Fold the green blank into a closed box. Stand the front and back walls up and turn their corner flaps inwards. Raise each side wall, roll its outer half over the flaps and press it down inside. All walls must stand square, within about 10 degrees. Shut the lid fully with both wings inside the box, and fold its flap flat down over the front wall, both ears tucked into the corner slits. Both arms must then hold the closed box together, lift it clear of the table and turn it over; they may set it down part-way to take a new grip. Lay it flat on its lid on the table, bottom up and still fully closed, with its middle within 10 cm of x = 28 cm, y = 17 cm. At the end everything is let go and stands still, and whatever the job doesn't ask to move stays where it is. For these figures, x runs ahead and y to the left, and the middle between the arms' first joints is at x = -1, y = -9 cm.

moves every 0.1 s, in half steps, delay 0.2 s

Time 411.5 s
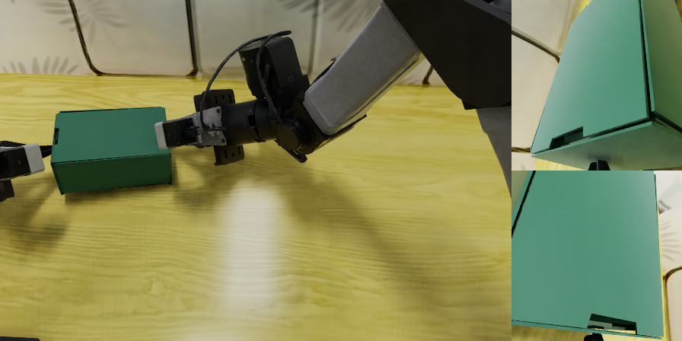C549 R469618374411541519482428567000 L431615364572533561512581442000

R490500494504494505500 L497530493490496501500
R491504492502494504500 L497528493490496501500
R491504492500494504500 L497524493492496502500
R492504490500496504500 L499520494492496502500
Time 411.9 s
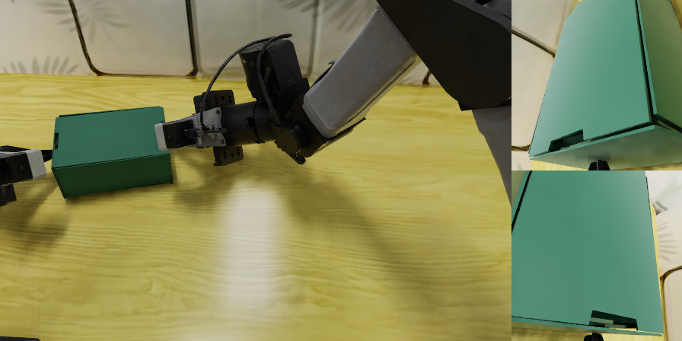C549 R468618374410539520482427566000 L431617364572533561512581442000

R492504490 L499516494492496502500
R493504488 L499516494492496502500
R495504490 L499516494492496502500
R493504488 L499516494492496502500
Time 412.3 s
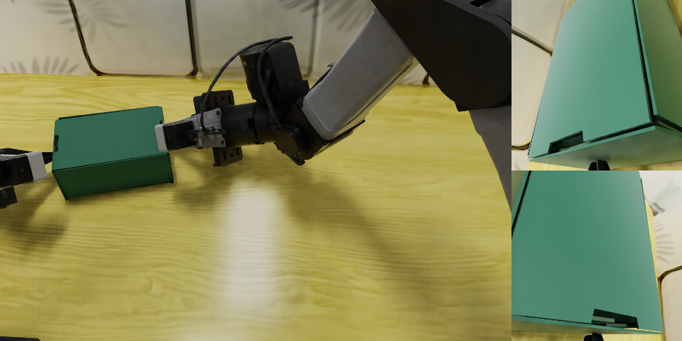C549 R468618374410538520483426565000 L431617364572533561512581442000

R493504488 L499516494490496501500
R493504488 L499516494490496501500
R495504490 L499516494490496501500
R495504490497494501500 L499516494490496501500
R493504488 L499516494490496501500
R493504488 L499516494490496501500
R493504488497496501500 L499516494490496501500
R497504491 L496514495490496501500
R498504492497494501500 L494514494490496501500
R501504491497494501500 L492514495490496501500
R503504492497494501500 L490512494490496501500
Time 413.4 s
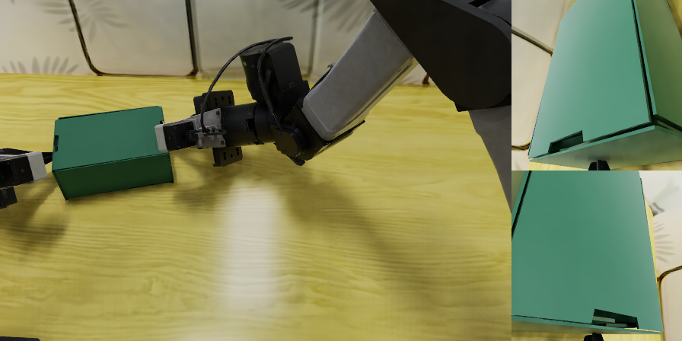C549 R468618374410538520483426565000 L431617364572532561512581443000

R509504494497496501500 L484512495490496501500
R512502496496496502500 L482512495490494501500
R517502499494496501500 L475512498487494501500
R522500502 L468512501486492503500
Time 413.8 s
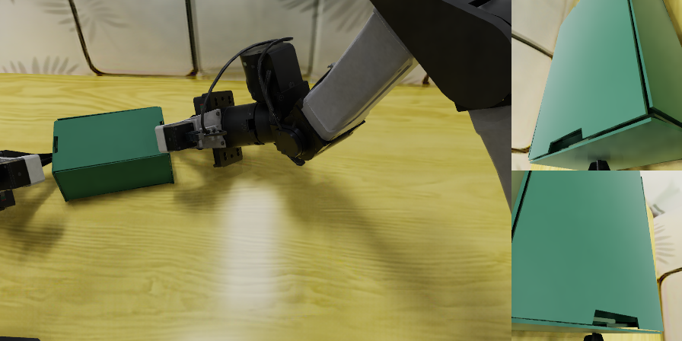C549 R468618373409538519482426564000 L431617363574531560512582443000

R528500508 L465512503485490505500
R535500516494502498500 L465514499485490505500
R534498522495506497500 L467516500486490507500
R534496529497510498500 L469516504486488510500
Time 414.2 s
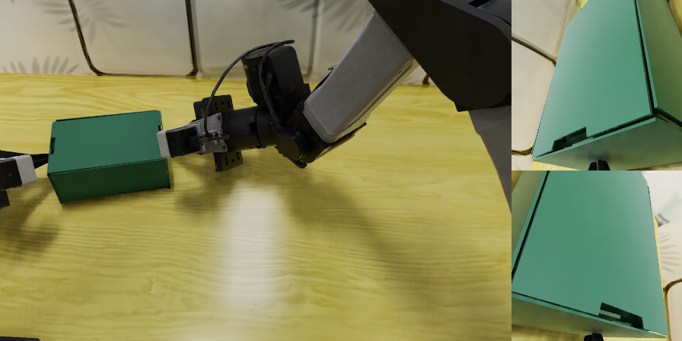C549 R468619370408537513479427565000 L430616362576529558513581443000

R536498533498512496500 L473518504486488510500
R535498534498514496500 L472518506486486510500
R536496537498514496500 L471518508486486510500
R536496537498514496500 L471518508486486510500
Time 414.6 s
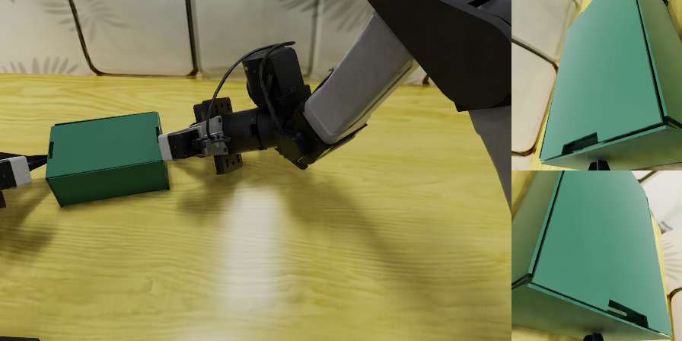C549 R468619369408537511479427565000 L430616362577528557513581442000

R529496533498512496500 L474518507488486511500
R525492531499512497500 L477518506488488511500
R516488522501508498500 L483520504488490511500
R506486513503506499500 L486518503492492509500
